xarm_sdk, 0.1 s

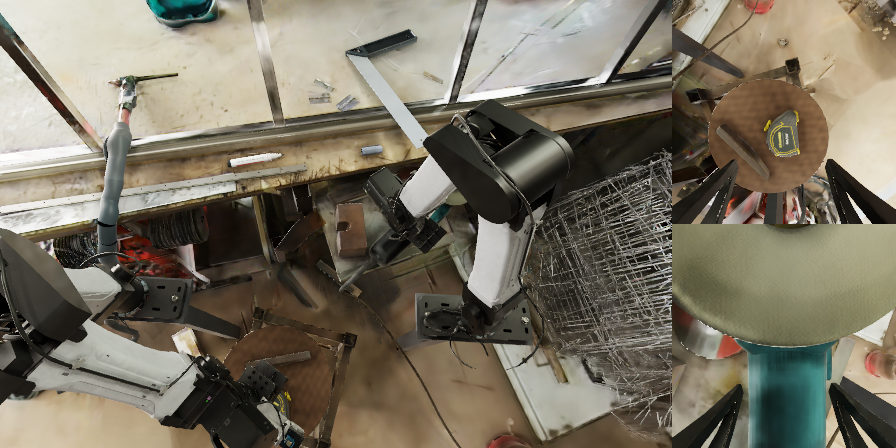R 226 -242 30, 32 -33 -89, -69 -72 1, 90. L -176 57 67, -13 -25 -96, -88 48 0, 91. Camera -101 -67 823, 37 2 -93, 6 -100 0
right.set_servo_cartesian([226.5, -241.7, 30.4, 179.1, -27.3, -43.2])
right.set_gripper_position(810)
left.set_servo_cartesian([-175.9, 56.8, 66.5, -179.8, -16.7, -118.6])
left.set_gripper_position(820)

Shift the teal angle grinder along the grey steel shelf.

right.set_gripper_position(776)
left.set_gripper_position(825)
